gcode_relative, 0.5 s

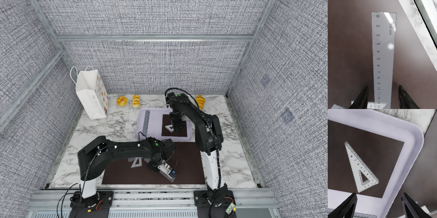R 383 -133 84, 0 -1 -100, -98 -20 0, 69. L 146 -28 25, -8 -11 -99, -80 61 0, 43. Camera -126 -52 876, 64 0 -77, -1 -100 0

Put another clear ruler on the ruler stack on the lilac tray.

T1 G91 G1 X0.0 Y0.0 Z0.0 A0.0 B0.0 C0.0 S69.6
T2 G91 G1 X0.2 Y-1.1 Z-15.6 A0.0 B0.0 C0.0 S43.8
